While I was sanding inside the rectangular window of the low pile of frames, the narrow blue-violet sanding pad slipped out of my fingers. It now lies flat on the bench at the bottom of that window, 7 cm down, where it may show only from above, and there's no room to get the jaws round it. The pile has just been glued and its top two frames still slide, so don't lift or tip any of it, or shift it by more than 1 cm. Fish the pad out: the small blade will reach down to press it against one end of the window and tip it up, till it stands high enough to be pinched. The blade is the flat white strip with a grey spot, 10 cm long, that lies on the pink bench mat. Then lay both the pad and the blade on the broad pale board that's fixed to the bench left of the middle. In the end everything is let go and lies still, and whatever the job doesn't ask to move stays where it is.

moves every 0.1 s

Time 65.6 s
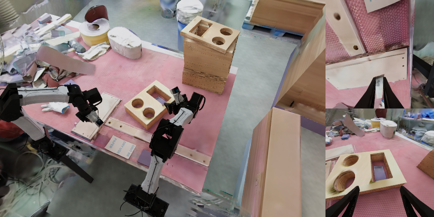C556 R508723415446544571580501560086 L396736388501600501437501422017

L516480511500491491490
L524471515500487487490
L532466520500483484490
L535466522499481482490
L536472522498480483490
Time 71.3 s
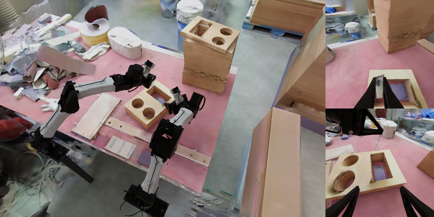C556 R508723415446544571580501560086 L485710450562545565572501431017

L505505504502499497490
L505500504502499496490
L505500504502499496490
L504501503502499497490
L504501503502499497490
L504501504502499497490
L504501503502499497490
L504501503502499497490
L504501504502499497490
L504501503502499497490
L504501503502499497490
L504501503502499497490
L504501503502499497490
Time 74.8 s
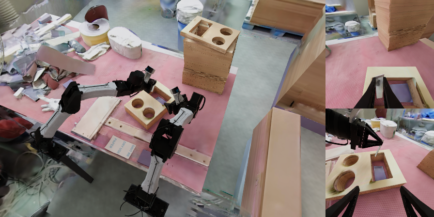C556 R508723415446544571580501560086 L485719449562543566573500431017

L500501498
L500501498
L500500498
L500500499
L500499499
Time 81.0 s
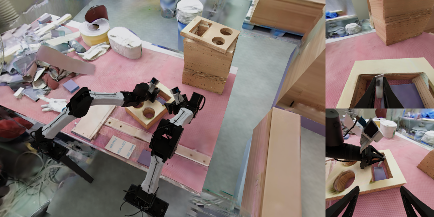C556 R508723416446544572580501560086 L490736446561539569572508431017

R494507510502501501500 L513450481500512482490
R492512514502502502500 L515446480500513480490
R487517516502502503500 L516443479499513478490
R485519517501502503500 L518441477499513476490
R488517516502503502500 L519441474499513475490
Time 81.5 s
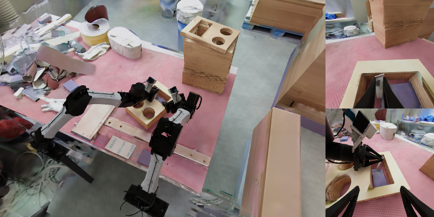C556 R505726420445541573580501559086 L489733446566533567571501430017

R492513516502504501500 L521443472498513475490
R494511513502504501500 L522446471498514477490
R497508510501503501500 L523450471498515480490
R497509508 L524451468497515479490
R497509507500503501500 L525449465496516476490
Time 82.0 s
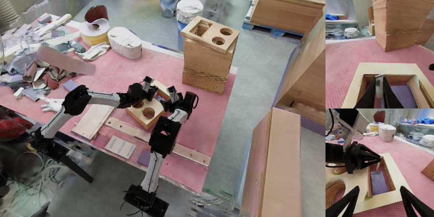C556 R503728424446538575582501558086 L487731446568527568572494431017

R496509507 L525448464497516476490
R497508505 L527447461496517473490
R497508503 L528447458495518471490
R499508501 L530446458496519473490
R499508500 L532446457497519476490
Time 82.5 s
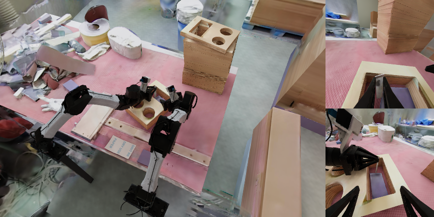C556 R502728425447537576582500557086 L485731447569521569572484433017

R499509500 L533446457498520479490
R499509500 L534448456499520481490
R499509500 L533451455499520482490
R499509500 L533453455498521483490
R499509500 L533455453497521482490
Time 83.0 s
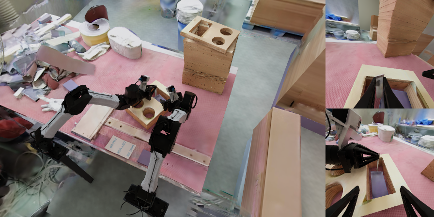C556 R502729425447537576582501557086 L486728447569516570572481433017

R498508500 L533457451496521481490
R498505501 L533459451496521482490
L533463450497521485490
L532468450497522488490
L532473450497522491490
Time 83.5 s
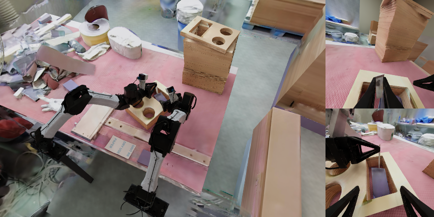C556 R502730425448538576583501556086 L486722447571508570569473433017

L531478451497521493490
L529484453496520495490
L527489456496519497490
L524494459496518499490
L520498465496516501490
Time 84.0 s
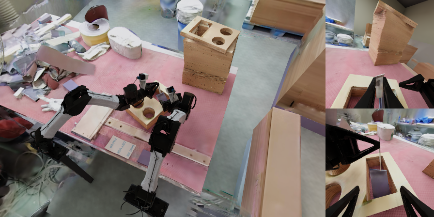C556 R502730425448538576583501556086 L490716442576501565561468428017

L518503470497514503490
L515505473497512504490
L515506474496512504490
L515506474496511505490
L514506474496511505490
L514507474497511505490
L514507475497511505490
L514507475497511505490
L514507475496511505490
L514507475496511505490
L514507475497511505490
L514507475497511505490
L514507475497511505490
L514507475497511505490
L514507475497511505490
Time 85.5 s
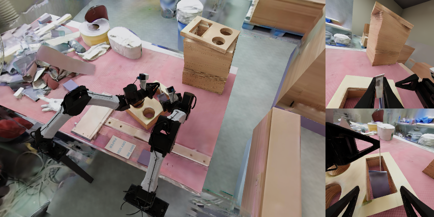C556 R502730425448538576583501556086 L491715441578500563559467426017

L513508477496510505490
L510512482496508506490
L504515492497505506490
L499519501497502506490
L496521508497499507490
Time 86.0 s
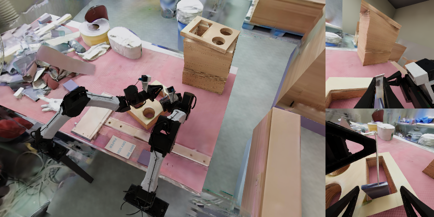C556 R502730425448538576583501556086 L496711432584498554550466420017

L495521510497498507490
L494521511498497507490
L494521512498497507490
R499501500501498500494 L494521512498497508490
R497502500502497501494 L494521512498497508490
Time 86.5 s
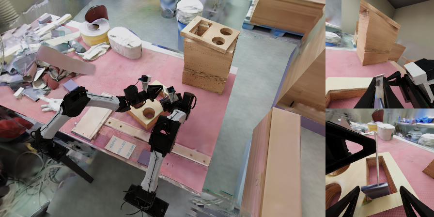C556 R502731425448538576583501556084 L496711432585498553549465420017

R494504501503494501493 L494521512498497507490
R492503502504491502500 L493521512498497507490
R491501502505490502500 L493521512498497508490
R491497502505491502500 L493521513498496508490
R493495499504493501500 L493521513498496508490
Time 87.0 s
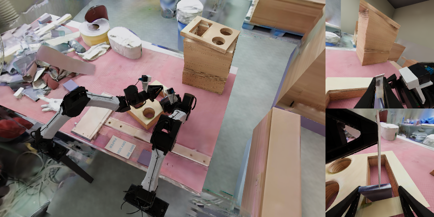C556 R500734426442535573579503561078 L496711432585498553549465420017

R494493499504495501500 L493521513498496508490
R496493500503496500461 L493521513498496508490
R497494500503496500461 L493521513498496508490
R497494500502497500480 L493521513498496508490
R498495501502497500494 L493520513498496507490
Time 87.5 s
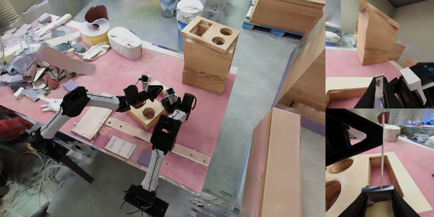C556 R499734426440534573578502563046 L496711432585498553549465420017

R498495500502498500494 L493520512498496507490
R498495500502498500494 L494520510498497507490
R498495500502498500504 L492513510498497506490
R498495500502498500500 L490507512498497506490
R498495500502498500500 L485494515498498507490
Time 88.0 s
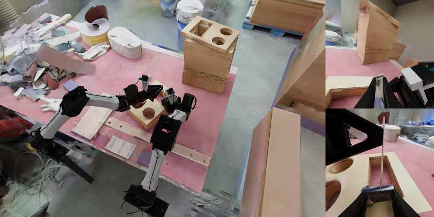C556 R499734426440534572578502563046 L496712432585503553551466421017

R498495500502498500500 L479480518498498506490
R498495500502498500500 L479470519499498504490
R498493501 L476440524501498499490
R498493501 L483430521504498493490
R499492501 L480423523504498493490
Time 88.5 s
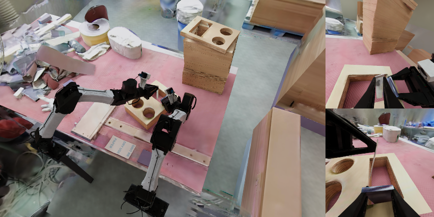C556 R499733426440533572577502564046 L489716436582524551557468424017

R499492500 L479425524503498494490
R499486501 L472428526501498499490
R499487501 L479430524503498496490
R498481501 L475428524502498498490
R498479501 L477433521502498498490
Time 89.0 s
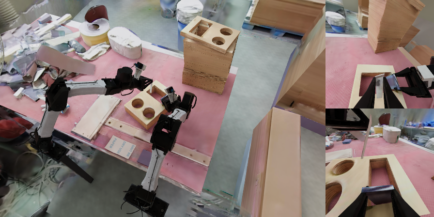C556 R499732427439534572577502564046 L480707441579537549560469426017

R497472501 L468443516500499502490
R498463502 L459449512500499504490
R498461502 L460453510500499503490
R498457502 L460459506501499503490
R498455501 L459469502500499504490
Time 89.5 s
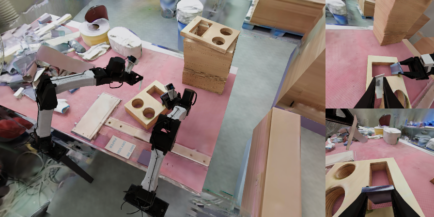C556 R498726428439534571576503565046 L465703441572555543565472429017

R498455501 L458476500499499505490
R498455500 L456479501499499506490
R498455500 L456478503499499506490
R497457500 L457479503500499506490
R497456500 L458480502500499506490
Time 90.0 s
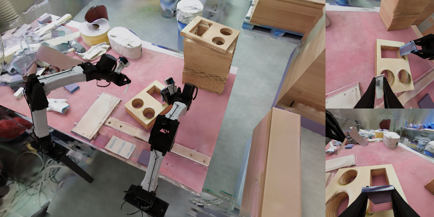C556 R498717430438533571576502565046 L448706436560572535569476432017

R497457499 L458482501500499507490
R498457499 L459483501500500507490
R496459496 L458485502500500507490
R493460493500503499500 L457486502499500508490
R491462491499503499500 L458487503499500508490
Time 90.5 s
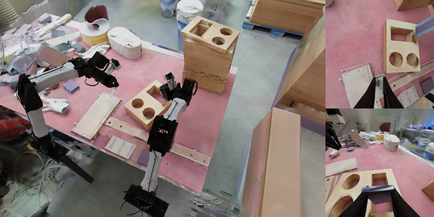C556 R496708431438533571576502565046 L430709431545586525572481434017

R484467485498506498500 L460492504499500509490
R478474479496508497500 L462496506499500510490
R480481478495508497500 L472492509501500507490
R478484478496510496500 L481499515502500507490
R478489476496512495500 L488508521502500508490
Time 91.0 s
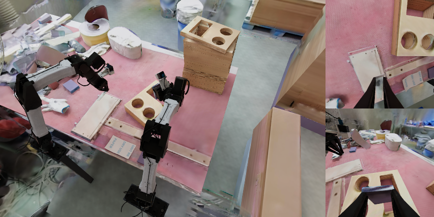C556 R487703425441538571578504562046 L416713427530595512574485435017

R479494475495512495500 L493514525502500508490
R478490476496513495500 L493526527500499511490
R479488476497514494500 L493529529500499512490
R482491477497514495500 L495525529502499510490
R481491476497514495500 L495525530502499510490
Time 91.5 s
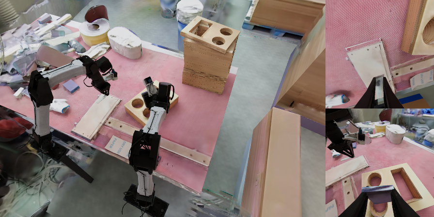C556 R473704413451549572584505554046 L413727428512599500575491434017

R481492476496515495500 L494526528502499510490
R484494477496514495500 L495523529503499509490
R483493476496514495500 L496522527504499507490
R483496473495515495500 L497519526505499504490
R485499473494515496500 L499515525507499502490
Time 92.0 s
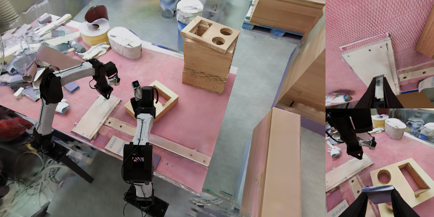C556 R460704403461556573589503545046 L411737429499600492575496434017

R483500472494515496500 L500515525508499500490
R486499473494516496500 L501516525509498499490
R487501473494516495500 L502518525509498498490
R497499481496514496500 L503514525509498497490
R502499484497513497500 L505513526509498497490
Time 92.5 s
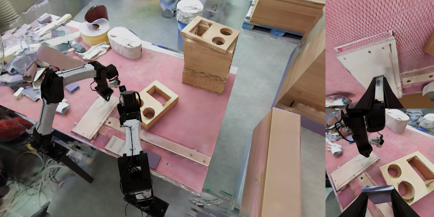C556 R449704395469563572593503538045 L410742429497600492575497433017

R504500485497512497500 L505512526509498497490
R501499484497511497500 L504513525509498497490
R498497484498509498500 L503514524508498497490
R501496486499509498500 L503512524508498497490
R505496489500509498500 L504510525509498497490
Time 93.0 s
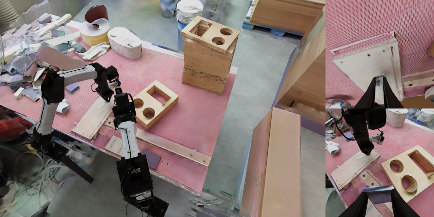C556 R445706391475567570595502531045 L410745430497600492575497433017

R505496489500508498500 L504509525509498497490
R505496490500508498500 L504509524508498497490
R504496489500508498500 L504509524508498497490
R504495490500507498500 L503509524508498498490
R507493492501506499500 L503508524508498498490
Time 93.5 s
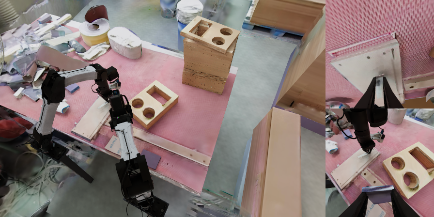C556 R443707388479569569596501528045 L410746430497600492575497433017

R509492495502506499500 L503507524508498498490
R510491497503505499500 L503506524508498497490
R509491497503505499500 L503505524509498497490
R508491497503504500500 L503504524509498497490
R508491497503504500500 L503504523508498497490
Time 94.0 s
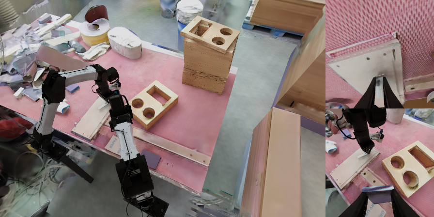C556 R443707388480569569596501527045 L410747430497600492575497434017

R508491497503504500500 L504502524509498497490
R508491497503504500500 L504502524509498497490
R508491497503504499500 L504502524509498497490
R508491497503504499500 L503502524509498497490
R508491497503504499500 L503502524509498497490
R508491496503504500500 L503502521508499498490
R508491496503504500500 L503502518507499498490
